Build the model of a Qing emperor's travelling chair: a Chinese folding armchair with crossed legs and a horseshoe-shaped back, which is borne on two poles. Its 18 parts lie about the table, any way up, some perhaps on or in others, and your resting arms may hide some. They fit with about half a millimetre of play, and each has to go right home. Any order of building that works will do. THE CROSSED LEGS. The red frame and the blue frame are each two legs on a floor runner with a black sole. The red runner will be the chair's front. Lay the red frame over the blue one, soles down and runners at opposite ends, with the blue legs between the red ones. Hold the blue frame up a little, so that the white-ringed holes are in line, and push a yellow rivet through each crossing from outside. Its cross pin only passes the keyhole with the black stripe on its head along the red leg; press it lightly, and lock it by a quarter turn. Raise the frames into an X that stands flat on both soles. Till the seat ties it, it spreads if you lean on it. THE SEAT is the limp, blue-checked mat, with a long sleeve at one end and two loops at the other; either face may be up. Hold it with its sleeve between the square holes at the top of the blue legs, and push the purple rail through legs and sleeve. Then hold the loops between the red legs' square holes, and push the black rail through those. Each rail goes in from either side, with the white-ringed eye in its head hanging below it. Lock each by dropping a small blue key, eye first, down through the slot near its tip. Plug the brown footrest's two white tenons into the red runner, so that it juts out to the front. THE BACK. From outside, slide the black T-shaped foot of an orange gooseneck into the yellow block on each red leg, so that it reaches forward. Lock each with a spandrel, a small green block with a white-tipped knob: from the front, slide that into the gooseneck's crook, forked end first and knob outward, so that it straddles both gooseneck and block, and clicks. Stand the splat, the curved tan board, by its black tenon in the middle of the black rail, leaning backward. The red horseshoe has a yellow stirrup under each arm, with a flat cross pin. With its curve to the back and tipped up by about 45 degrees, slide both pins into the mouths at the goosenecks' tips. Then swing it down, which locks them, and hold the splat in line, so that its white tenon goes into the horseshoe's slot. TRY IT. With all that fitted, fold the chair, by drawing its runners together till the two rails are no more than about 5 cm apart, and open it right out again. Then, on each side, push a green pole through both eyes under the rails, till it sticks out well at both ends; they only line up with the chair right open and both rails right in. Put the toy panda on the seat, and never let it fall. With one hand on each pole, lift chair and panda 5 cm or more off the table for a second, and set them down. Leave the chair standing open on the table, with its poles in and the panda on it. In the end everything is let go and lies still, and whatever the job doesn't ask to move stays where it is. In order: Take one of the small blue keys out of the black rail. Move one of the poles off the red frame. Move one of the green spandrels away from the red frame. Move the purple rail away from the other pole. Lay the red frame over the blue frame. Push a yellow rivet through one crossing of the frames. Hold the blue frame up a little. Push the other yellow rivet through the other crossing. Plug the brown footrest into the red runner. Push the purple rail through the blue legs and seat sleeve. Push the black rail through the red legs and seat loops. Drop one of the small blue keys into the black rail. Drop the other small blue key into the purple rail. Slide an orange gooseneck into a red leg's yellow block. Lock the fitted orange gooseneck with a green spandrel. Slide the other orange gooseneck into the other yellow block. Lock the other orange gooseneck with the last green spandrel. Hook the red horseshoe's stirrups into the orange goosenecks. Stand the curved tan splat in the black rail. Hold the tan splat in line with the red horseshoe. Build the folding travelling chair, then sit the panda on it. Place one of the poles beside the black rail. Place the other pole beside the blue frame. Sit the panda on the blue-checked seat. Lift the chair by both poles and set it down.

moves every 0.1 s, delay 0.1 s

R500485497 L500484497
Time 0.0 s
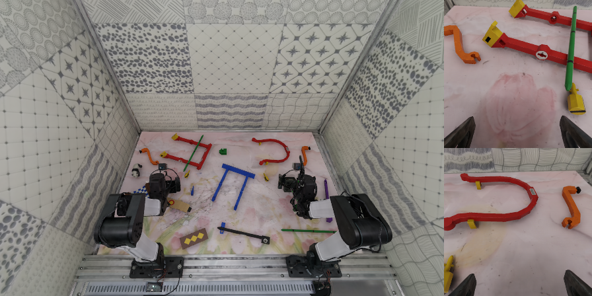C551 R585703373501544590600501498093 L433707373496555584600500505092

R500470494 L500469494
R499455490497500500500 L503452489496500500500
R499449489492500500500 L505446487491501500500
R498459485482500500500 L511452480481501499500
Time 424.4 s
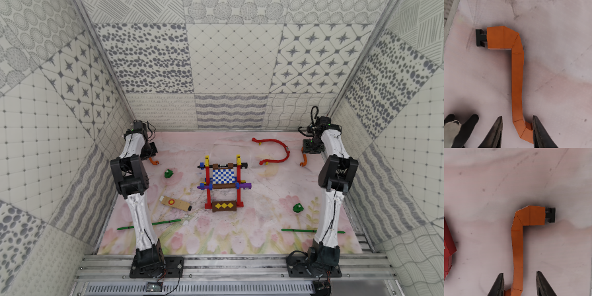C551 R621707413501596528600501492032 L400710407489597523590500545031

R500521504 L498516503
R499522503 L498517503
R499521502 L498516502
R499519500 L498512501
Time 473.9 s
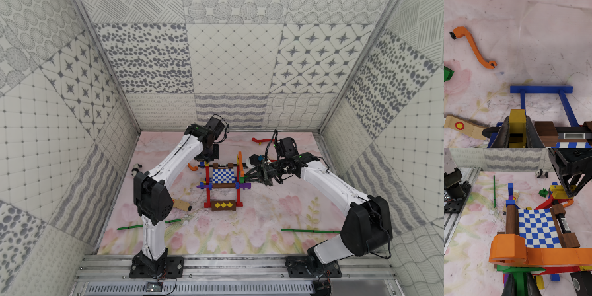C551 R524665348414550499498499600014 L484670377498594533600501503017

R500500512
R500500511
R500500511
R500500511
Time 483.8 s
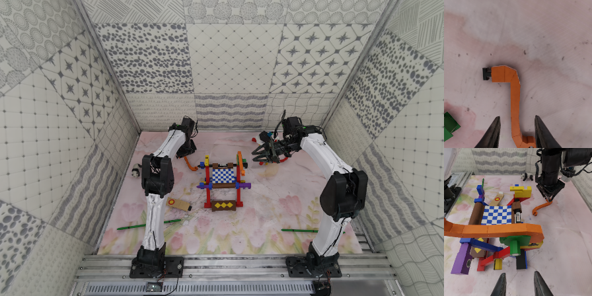C551 R534660370412548498498500600030 L451704407489597522589500545038

hold
L498509502
L497516503
L496521504
L496522502
L497519500
L498516499499501501491
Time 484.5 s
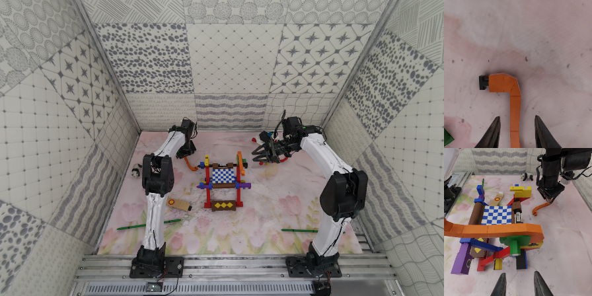C551 R534660370412548498498500600030 L450708409489597523589499546038

L499514499499501501491
L499514499499501501494
L498515498
L498516497
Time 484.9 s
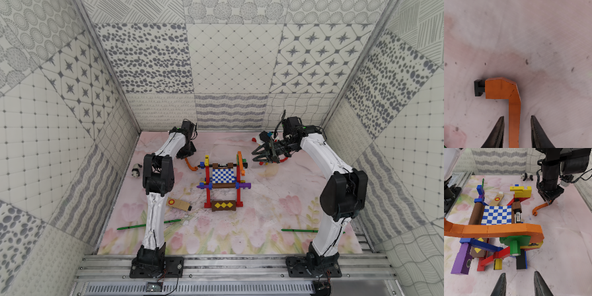C551 R534660370412548498498500600030 L450711410489597524589499546029

L497514497
L498511497
L498508496
L498507495498502501500
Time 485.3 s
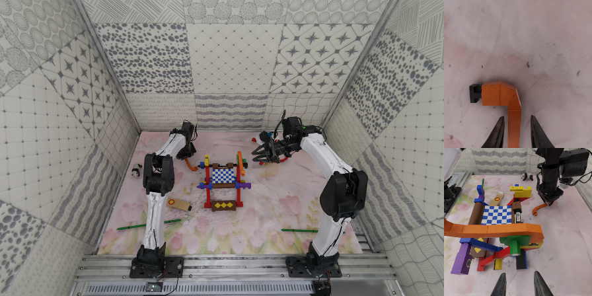C551 R534660370412548498498500600030 L450713411489597524589499546029

L499506495498502501500
L498506494497502501500
L499504496
L499502497
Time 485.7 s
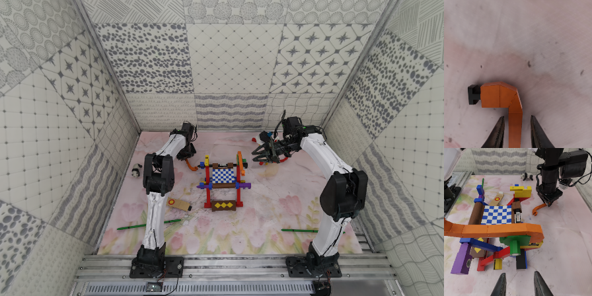C551 R534660370412548498498500600030 L449714410489597523589499546029

L499502498
L500501498
L500501498
L500501498
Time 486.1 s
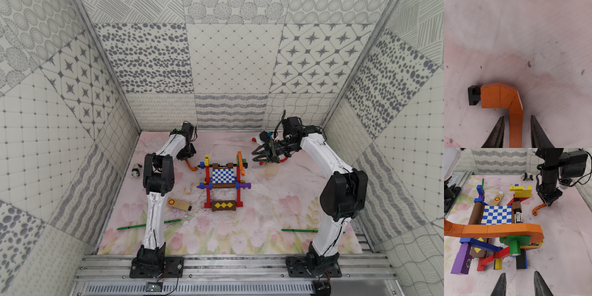C551 R534660370412548498498500600030 L449715410489597523589500545029

hold
hold
hold
L500500500501500500471
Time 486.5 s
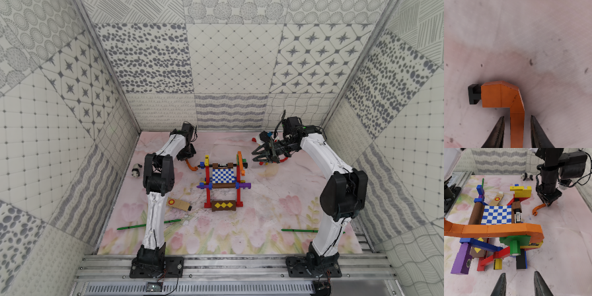C551 R534660370412548498498500600030 L449715410489597522589500545029

L500499501501500500471
L500499501501500500488
L500499500501500500488
L500499501501500500488
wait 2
L500490499
L500480499
L500470500
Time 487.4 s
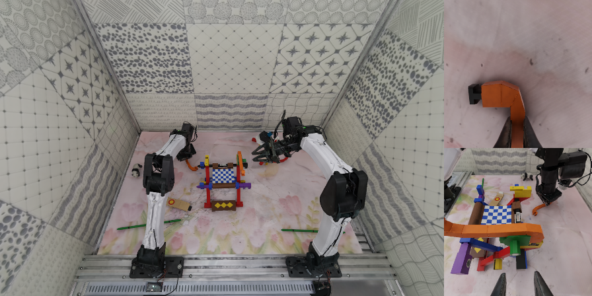C551 R534660370412548498498500600030 L449715410488597522589500545013

L500460501
L501464503
L501474501
L500483499
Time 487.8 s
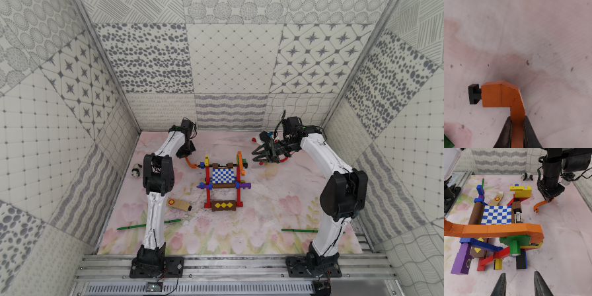C551 R534660370412548498498500600030 L449709410488597522589501545013

L500484500
L501483503
L501484504
L501486504
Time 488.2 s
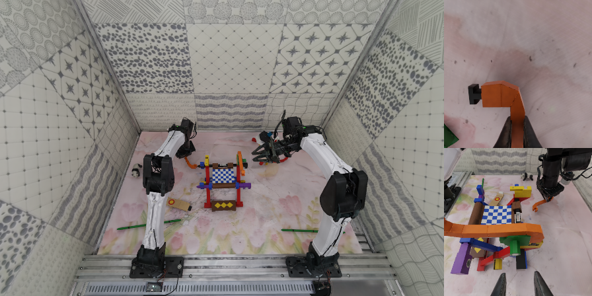C551 R534660370412548498498500600030 L449709409488597520589502545013

L501491502
L501493501
L501494501
L500496501
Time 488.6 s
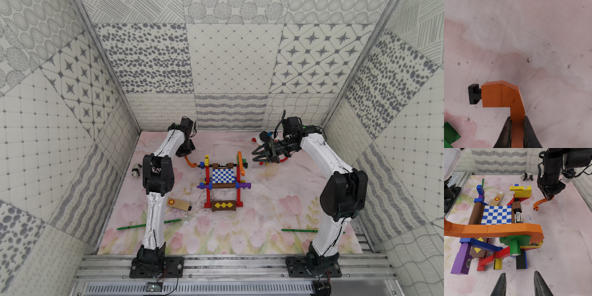C551 R534660370412548498498500600030 L449706409488597521589501545013

L500498501
hold
hold
hold
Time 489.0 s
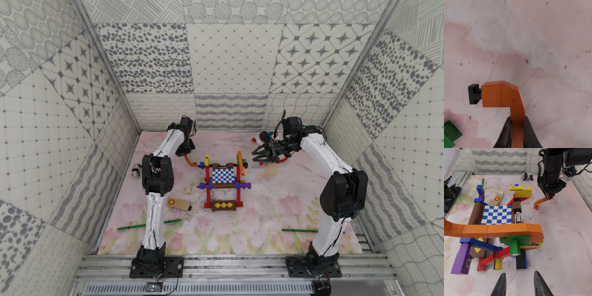C551 R534660370412548498498500600030 L449705410489597523589500545013

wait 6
R498493500497504494500 L503492496503497494490
R495487500494508489500 L506482491507494487490
R493481500493512485505 L510472486511493481490
R494481498491515483505 L511463490515492477490
R497483498490519482500 L513461495517492475490
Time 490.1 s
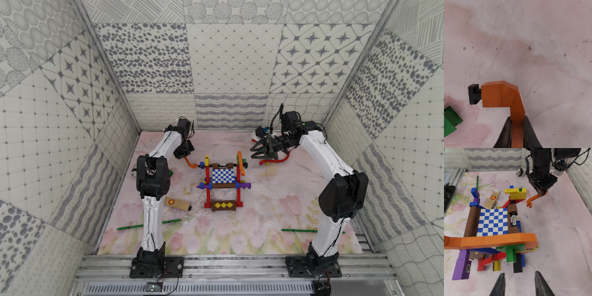C551 R532655371416554502502501600032 L450703405494597524588494548013

R499482498490522483500 L515465497516493474490
R500483499491525485500 L517469495515494473490
R500484499493527487500 L518469494514495472490
R501484499495528490500 L518466493514497472490
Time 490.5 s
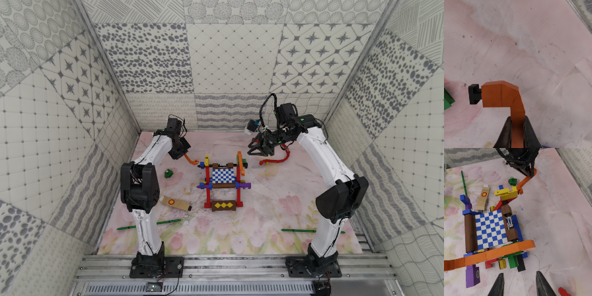C551 R528649371428568511522508597034 L452689399514591540578465552013

R501480500498529492500 L518462494515498472490
R502477502501529493500 L518460493515500472490
R501476505502530494500 L519459492515501471490
R501481506502530495500 L520460491515503471490
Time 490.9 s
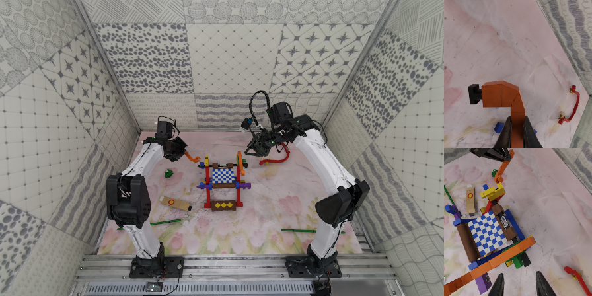C551 R526647369440577522546510588034 L454679395532579552564441550013

R501485506502530495500 L520461489515506471490
R502489506502530495500 L521465488515508472490
R502489507503530496500 L521468487515510472490
R502494508502530496500 L522472485515512473490
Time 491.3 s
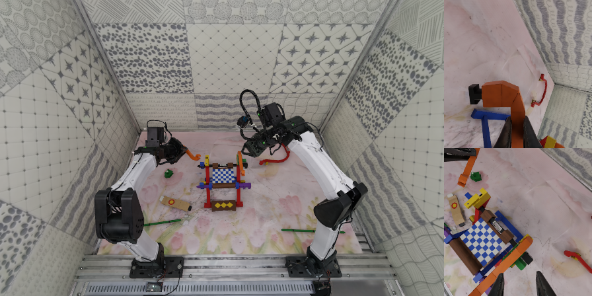C551 R524647369453581534567508574034 L458670389551562560547422541013

R503499508502530496500 L521474485515514473490
R502505508502530496500 L521476484516515473490
R502512509502531496500 L520477483517515474490
R501515510504531497500 L521478480517518475490
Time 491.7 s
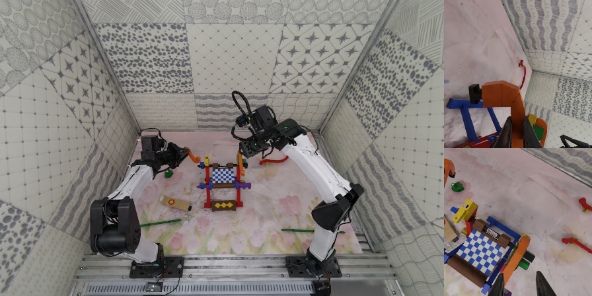C551 R522646369464583543582505557034 L461667384566545561532411531013

R501518510505531498500 L520476478518520477490
R501518511507531499500 L520475476518522479490
R500515512510531500500 L519476473518525482490
R500512513512529501500 L519480473517526486490
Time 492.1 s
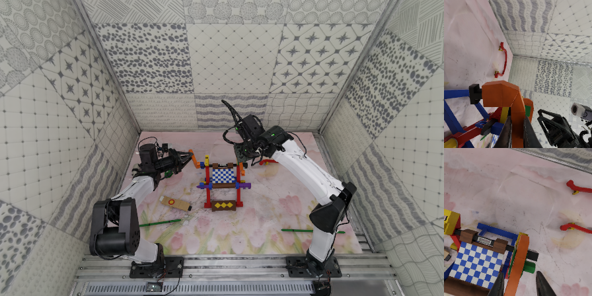C551 R521652368480584550594502535034 L466665378581522555514403519013

R500510513512526502500 L517486475514525489490
R501507513512523502500 L514493476511522492490
R503503513510517502500 L510496481507517495490
R503500511508511501500 L510498486506512497490
